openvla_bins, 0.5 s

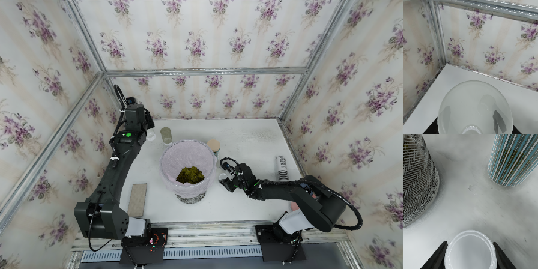R 121 237 898, -55 3 84, 68 -56 47, 49. L -279 -80 767, -26 -40 88, 94 -32 13, 49. Camera 878, 0 -64 -77

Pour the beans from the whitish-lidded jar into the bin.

128 134 135 127 128 128 87 108 135 169 125 124 136 84
